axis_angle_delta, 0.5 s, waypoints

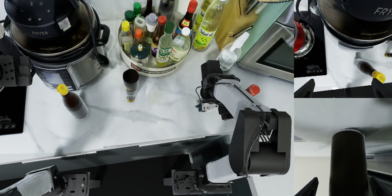R 264 -393 80, -1 -79 -62, 100 0 -1, 86. L 272 296 309, 49 0 -87, 2 -100 1, 95. Camera 2 -4 802, 37 -7 -93, -3 -100 6

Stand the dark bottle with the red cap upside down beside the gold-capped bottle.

right position: 0.6 -0.2 -0.1; rotation: -0.24 -0.97 0.06 1.4; gripper: 4.5
left position: 0.0 0.0 0.0
